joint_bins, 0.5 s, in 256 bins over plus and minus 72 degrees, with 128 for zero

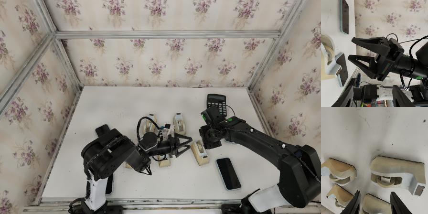R joints 27 86 58 -42 2 102, 293 -159 105, 32 13 -94, -91 -24 -34, 44. L joints -44 111 36 75 36 -91, 253 -77 148, 18 -98 -1, 2 -1 100, 58. Camera -135 59 870, 64 -2 -77, -1 -100 1

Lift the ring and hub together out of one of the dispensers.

131 134 131 127 128 131 121 128 128 128 128 128 128 158
